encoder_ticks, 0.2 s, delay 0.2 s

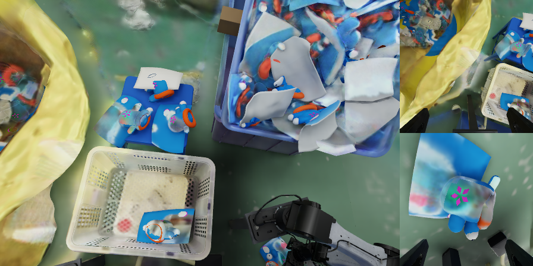R joints -129 194 87 13 17 7, -189 -486 147, -17 25 -95, -67 68 30, 94. L joints 14 77 97 -84 6 10, 274 380 877, 44 0 -90, 3 -100 1, 95. Camera 53 -8 1300, 34 -19 -92, -24 -96 11
579,4256,3034,2190,2240,2130,94,2203,2928,3150,1093,2116,2167,95

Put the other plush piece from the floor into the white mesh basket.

579,4264,3033,2178,2245,2125,94,2203,2928,3150,1093,2116,2167,95
